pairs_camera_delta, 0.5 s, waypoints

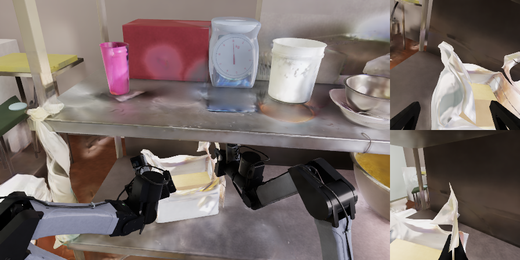R 79 78 1013, -47 -50 73, 88 -21 43, 2. L -133 151 891, -5 -32 95, 95 -32 -5, 91. Camera 767, 2 -89 -46

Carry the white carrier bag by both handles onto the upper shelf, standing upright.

R: position x=+0 y=+0 z=+0 rotation rx=+0.1 ry=+0.0 rz=+0.0 grip=-2 | L: position x=+0 y=-13 z=+51 rotation rx=+0.1 ry=+0.2 rz=+0.2 grip=+1
